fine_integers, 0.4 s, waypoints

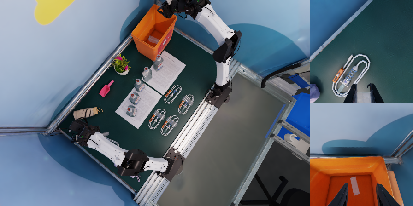R 589 -399 298, 83 0 -56, 1 -100 0, 40. L 464 443 106, 12 36 -93, 79 -60 -13, 21. Camera 211 167 941, 11 -14 -98, -80 -60 0
58932,-39911,29776,-27706,-97,-14809,3983,46440,44326,10631,-25590,-12268,-3804,2117

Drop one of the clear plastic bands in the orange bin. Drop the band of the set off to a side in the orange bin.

58934,-39910,29752,-27707,-97,-14802,4032,46415,44164,10613,-25619,-12219,-3822,2000
